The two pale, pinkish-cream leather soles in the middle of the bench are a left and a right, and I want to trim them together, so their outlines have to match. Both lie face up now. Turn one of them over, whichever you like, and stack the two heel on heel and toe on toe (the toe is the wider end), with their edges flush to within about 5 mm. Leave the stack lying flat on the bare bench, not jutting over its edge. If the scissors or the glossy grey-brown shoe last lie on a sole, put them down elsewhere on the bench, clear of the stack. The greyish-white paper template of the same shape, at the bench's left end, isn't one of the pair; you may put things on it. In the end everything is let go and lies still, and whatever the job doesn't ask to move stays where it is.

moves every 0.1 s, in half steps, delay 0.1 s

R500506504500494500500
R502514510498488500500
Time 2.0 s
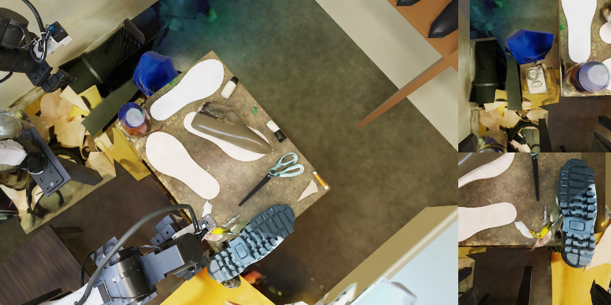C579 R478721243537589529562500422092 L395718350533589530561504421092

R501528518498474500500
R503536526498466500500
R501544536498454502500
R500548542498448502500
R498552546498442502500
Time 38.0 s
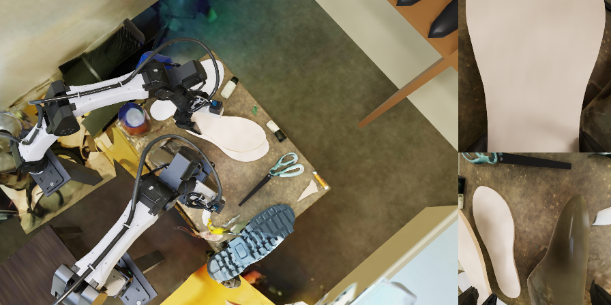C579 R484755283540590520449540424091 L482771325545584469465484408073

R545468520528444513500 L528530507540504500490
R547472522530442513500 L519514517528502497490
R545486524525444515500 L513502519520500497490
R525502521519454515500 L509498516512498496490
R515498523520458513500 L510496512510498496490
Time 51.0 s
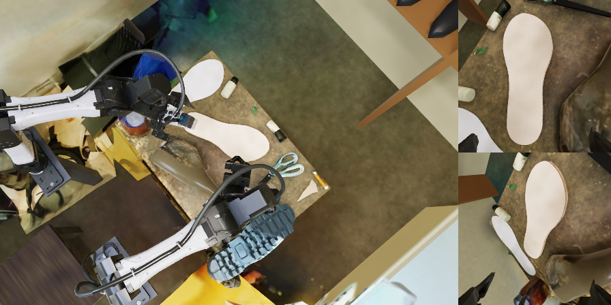C579 R503741285507579561486561422091 L471753320563577489464517408091

done
